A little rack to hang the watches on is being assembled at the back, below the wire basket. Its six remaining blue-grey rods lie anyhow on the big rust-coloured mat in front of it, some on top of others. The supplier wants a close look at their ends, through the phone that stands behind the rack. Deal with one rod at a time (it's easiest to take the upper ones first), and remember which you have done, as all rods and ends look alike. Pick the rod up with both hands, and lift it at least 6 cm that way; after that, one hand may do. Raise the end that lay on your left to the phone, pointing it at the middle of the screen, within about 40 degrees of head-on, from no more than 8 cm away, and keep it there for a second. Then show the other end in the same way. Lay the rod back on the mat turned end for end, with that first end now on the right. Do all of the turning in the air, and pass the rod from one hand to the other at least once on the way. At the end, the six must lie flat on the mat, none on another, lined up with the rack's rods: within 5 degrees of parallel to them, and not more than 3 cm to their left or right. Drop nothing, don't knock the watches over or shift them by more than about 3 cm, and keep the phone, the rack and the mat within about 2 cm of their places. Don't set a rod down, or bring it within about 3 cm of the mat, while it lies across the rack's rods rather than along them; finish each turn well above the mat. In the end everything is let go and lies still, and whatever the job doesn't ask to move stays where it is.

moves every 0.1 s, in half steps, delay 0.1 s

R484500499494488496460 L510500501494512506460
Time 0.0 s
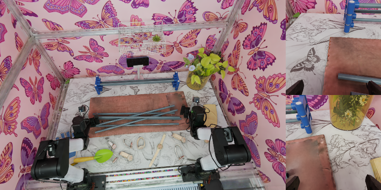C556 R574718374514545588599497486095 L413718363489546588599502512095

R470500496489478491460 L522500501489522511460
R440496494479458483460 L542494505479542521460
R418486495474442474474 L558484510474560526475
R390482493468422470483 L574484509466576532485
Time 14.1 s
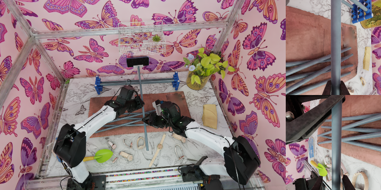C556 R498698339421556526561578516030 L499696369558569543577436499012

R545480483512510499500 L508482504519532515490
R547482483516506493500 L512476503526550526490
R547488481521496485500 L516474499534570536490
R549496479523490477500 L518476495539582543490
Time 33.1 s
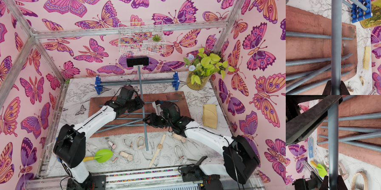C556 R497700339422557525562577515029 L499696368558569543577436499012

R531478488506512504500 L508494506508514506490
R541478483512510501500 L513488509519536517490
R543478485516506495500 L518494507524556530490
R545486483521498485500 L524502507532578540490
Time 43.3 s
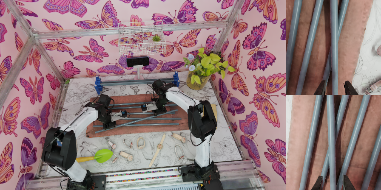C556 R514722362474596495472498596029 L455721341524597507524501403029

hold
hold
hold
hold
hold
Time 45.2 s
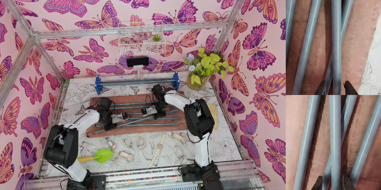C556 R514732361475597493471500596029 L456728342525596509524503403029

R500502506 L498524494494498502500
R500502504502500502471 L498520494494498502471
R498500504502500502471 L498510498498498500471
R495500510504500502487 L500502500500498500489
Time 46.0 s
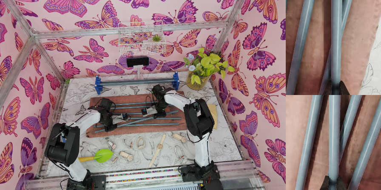C556 R514733360475597491471501596012 L456731342524597507524501403012

R496488508 L500490500
R496452508 L500454500
R498416506 L498418498
R500382500 L500384496
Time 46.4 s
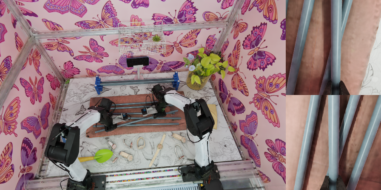C556 R514731361475597492471500596012 L456730342524597507525501403012

R502360492 L503362490
R511366477 L507370478
R518376469496502498490 L512384471494504496490
R525400459492504496490 L514408465490504495490
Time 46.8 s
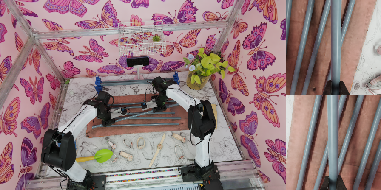C556 R513715363473596495470496595012 L455712344522597510526504404012

R527416456488504495490 L516422465486506493490
R529438454488506493490 L518430467486506493540
R531450454488508493490 L520432471487508491539
R525468453484526495490 L531434480487496485527
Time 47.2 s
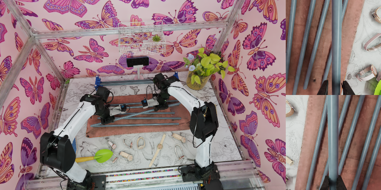C556 R514709360474596492471500596012 L456704342523597506526500403036

R515478453480544501490 L541440483485484479500
R501480452473566508490 L553448489484466473500
R485476457471582518490 L560450498484452467500
R468468462470592530490 L569452510484442461500
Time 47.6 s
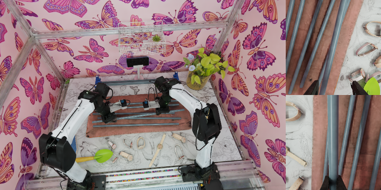C556 R517711353474596487494512599012 L461697342531595504540491409050

R458460465470598538490 L575450523489434457500
R450454471469602544490 L580450533489428455500
R443448474469602548490 L582450535489426453500
R437446478467602552490 L582452539489424451500
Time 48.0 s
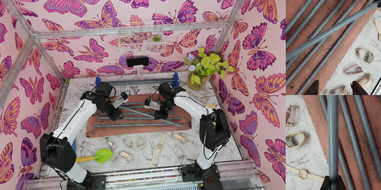C556 R514712347456589490537528588012 L471695347543590510567476430050

R435442482467600554490 L581450543491424451500
R431438484468594556490 L583450547493424451500
R431434488468592558490 L583450551493424451500
R432430494470586558490 L581454555495426454500
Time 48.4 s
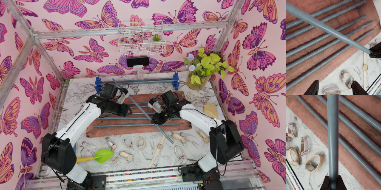C556 R508711342440580501564547561012 L480694353552583520581459458050

R436426498472582556490 L574458561497428456500
R442426504477572553490 L572466563499436460500
R449428509481566547490 L568478560500444464500
R465436518492548536490 L561498556502462474500
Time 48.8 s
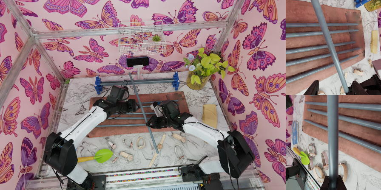C556 R500708337427567515568570523012 L491692361557574536580441493050

R479444523498532526490 L549510549505478484500
R487450523505520518490 L540506541509490491500
R491456517507512514490 L534498534510496495500
R493460512509508511490 L529482524512500495500
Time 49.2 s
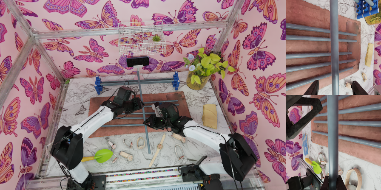C556 R498705338425562521565575512012 L496698366557572539578437504050

R493462510509504509490 L523472517514502497500
R494466508509502509490 L519464515514502497500
R494476504506500504490 L519464513514504497500
R496486502 L519464511514504497500
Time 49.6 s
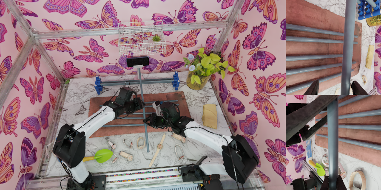C556 R498702339423559524563577513012 L496699367557572540577437504050

R498494502 L519464511514504497500
R498494502 L515468511512504497500
R498494502 L509476509510504499500
R498494502 L502488504506502500500
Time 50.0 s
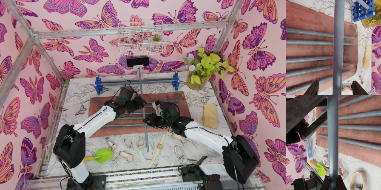C556 R497701339423559524563577513012 L498696368558570542576435501050

R498494502 L500496500
hold
hold
R502506498
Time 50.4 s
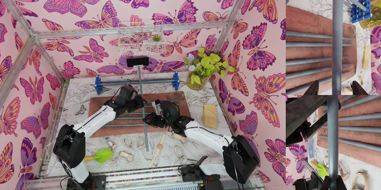C556 R497700340422558525562577514012 L499695368558569543577436500050

R502506498
R502504498
hold
hold
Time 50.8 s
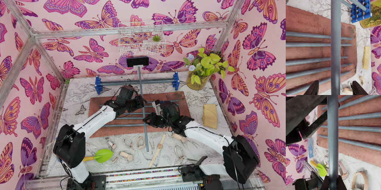C556 R497700339423559525563577514012 L499695368558569543577436499050

hold
hold
L498498500500500500460
L498498500500500500460
L498498500500500500470
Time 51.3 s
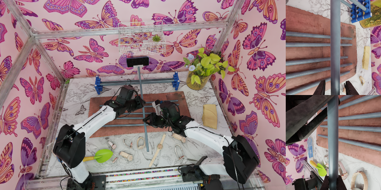C556 R497700339423559525563577514012 L499695368558569543577436499012

L500498500500500500488
L500498500500500500489
L500498500500500500489
R506498498500500500519
R510494495500500500519
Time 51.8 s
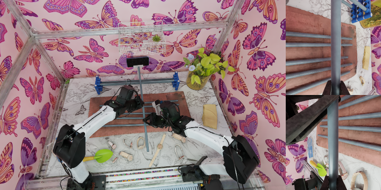C556 R497700339423559525563577514014 L499695368558569543577436499012

R523484491504506504516 L502494502504508502490
R533476486508514506500 L506490506510516507490
R543480479512510501500 L511484511519536517490
R549488479516508495500 L515484513526554526490
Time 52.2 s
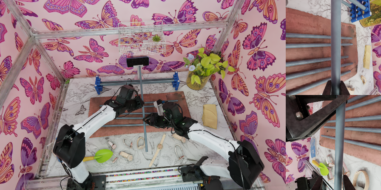C556 R499696338421555528560578518029 L499694368558569543578438494012

R549496479519498487500 L521492513534574538490
R550508471521490477500 L522508507537586546490
R550514469524482469500 L522518507543594553490
R550516465526476464500 L522522505551598555490
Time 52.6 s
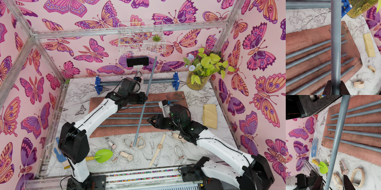C556 R506689333421552534561572532029 L506685371561571536577459450012

R548516465526470462500 L526524508559602554490
R544510465529466460500 L532526506563604552490
R538500466529460460500 L537530510567604550490
R534498464529458460500 L545532511569604548490
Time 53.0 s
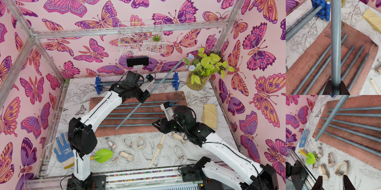C556 R512688329426559532566554553029 L510684373559574533549500413012

R534502466527456460500 L556536508571604545490
R536506464525454459500 L560538508573602543490
R536508470523454459500 L558542508574600539490
R534508472521454459500 L558544508572600535490
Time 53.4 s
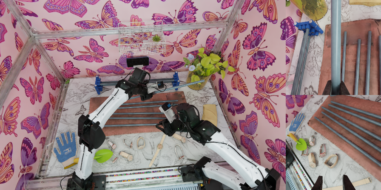C556 R516685326431567528561531573029 L517686375559573533499541409012

R531514478516456461500 L558552506568598526490
R531518482512458461500 L560558502563598518490
R531522488508462464500 L558564496555592511490
R529520490506464466500 L561560494552588503490
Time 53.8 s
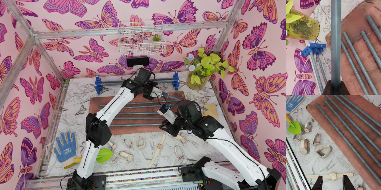C556 R519684325438575524548512587029 L523692377564571529456565438012

R527520492504470472500 L555550491542574499490
R523518491502476476500 L547540489532564494490
R519518489497486484500 L535530490520544493490
R513516491495492488500 L525524490508528495490
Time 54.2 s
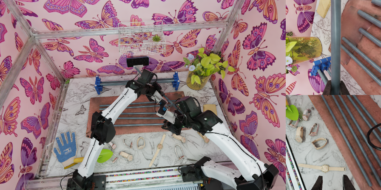C556 R522684326443580520536503593029 L527697377572566522441574468012

R511516491493498492500 L517524491500516496490
R510514495492500494500 L514526493496510496490
R508512495492502494500 L512530493492508496490
R508512495492502496500 L510532493490506497490
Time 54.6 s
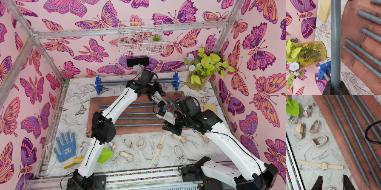C556 R522685325444581519534502594029 L528696377573565521440576474012

R506510496492504496500 L508534493490504499490
R504506498494502498500 L504530494492502501490
R502504498 L502516496
hold
